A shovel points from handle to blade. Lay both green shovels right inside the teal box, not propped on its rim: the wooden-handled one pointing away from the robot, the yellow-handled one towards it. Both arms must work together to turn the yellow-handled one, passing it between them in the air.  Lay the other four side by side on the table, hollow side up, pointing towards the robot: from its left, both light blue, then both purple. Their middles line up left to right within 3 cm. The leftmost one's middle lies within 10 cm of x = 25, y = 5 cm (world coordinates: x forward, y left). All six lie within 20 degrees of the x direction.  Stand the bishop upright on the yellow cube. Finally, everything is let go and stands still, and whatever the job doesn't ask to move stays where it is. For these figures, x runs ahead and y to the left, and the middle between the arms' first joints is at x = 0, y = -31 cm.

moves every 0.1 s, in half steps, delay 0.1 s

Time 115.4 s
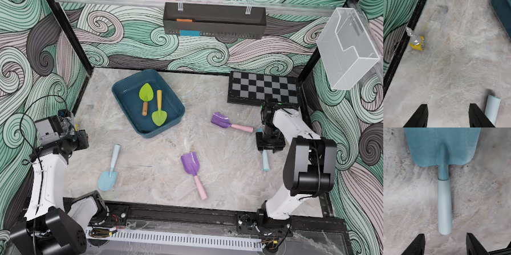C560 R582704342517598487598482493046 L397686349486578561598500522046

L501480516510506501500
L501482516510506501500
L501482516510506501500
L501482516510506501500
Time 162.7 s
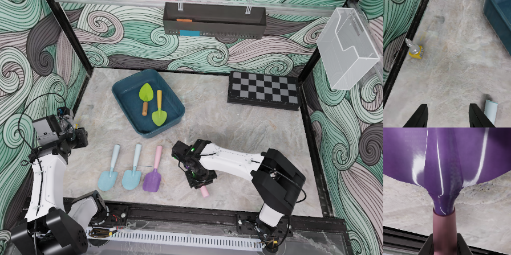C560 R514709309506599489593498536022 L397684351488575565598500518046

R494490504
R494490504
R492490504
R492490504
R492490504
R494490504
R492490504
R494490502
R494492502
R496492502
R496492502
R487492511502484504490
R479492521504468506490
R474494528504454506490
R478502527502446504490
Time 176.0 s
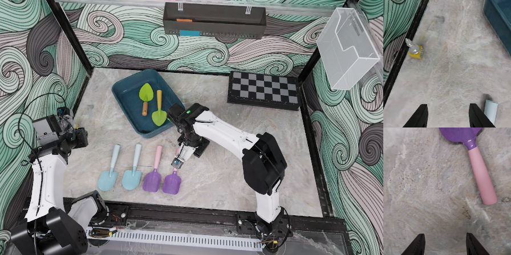C560 R507695338503600500418502557046 L397684351488575565598500518046

R500490496
R500496496
hold
hold
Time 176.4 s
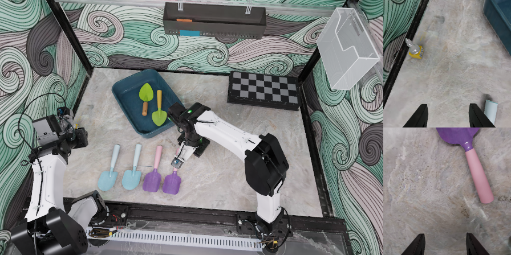C560 R507694338501600500418501558046 L397684351488575565598500518046

hold
hold
hold
hold
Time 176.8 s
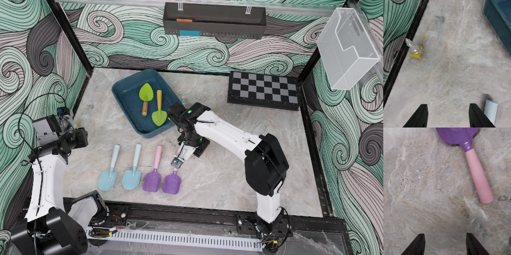C560 R507694338501600500419501558046 L397684351488575565598500518046

hold
hold
hold
hold
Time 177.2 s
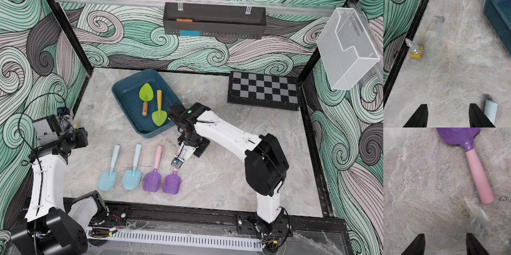C560 R507694337501600500419501558046 L397684351488575565598500518046

hold
hold
hold
hold
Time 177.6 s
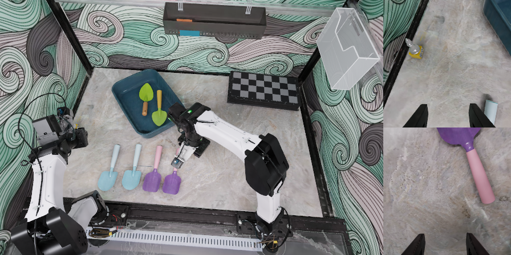C560 R507693337501600500419501558046 L397684351488575565598500518046

done
